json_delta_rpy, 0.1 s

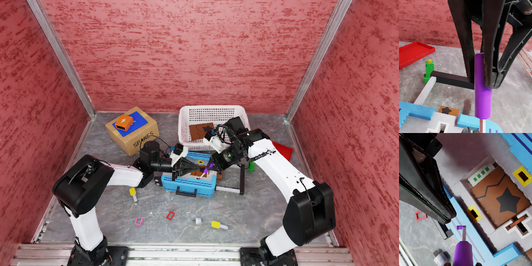R 279 -96 190, 7 57 -82, 65 -65 -40, 14. L 289 -37 163, -1 -99 -11, -99 -1 13, 0. Camera -135 -45 882, 64 -1 -77, 1 -100 1

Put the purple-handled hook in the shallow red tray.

{"right": {"position": {"x": -8.3, "y": -6.3, "z": 5.3}, "rotation": {"roll": 1.3, "pitch": -2.3, "yaw": -1.8}, "grip": 0.00}, "left": {"position": {"x": 5.8, "y": 6.9, "z": -5.1}, "rotation": {"roll": 3.7, "pitch": -0.9, "yaw": -0.1}}}
